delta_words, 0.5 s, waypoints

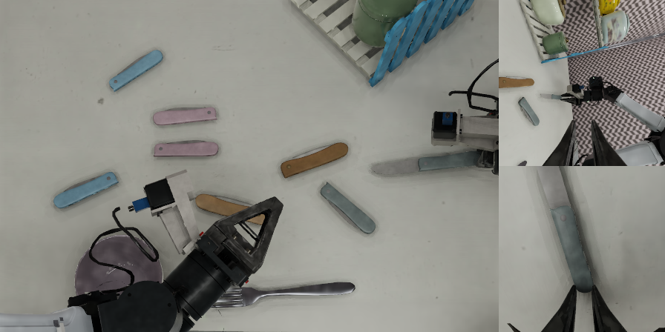R 317 829 295, -17 98 8, 13 -6 99, 19. L 16 691 184, 69 2 73, 17 -98 -13, 20. Camera 853, -1 95 32, 100 1 0

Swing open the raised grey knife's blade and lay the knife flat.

R left 2 down 7 near 7 tipnear 2 tipleft 2 close 19 L left 2 up 1 near 1 tipright 1 open 1
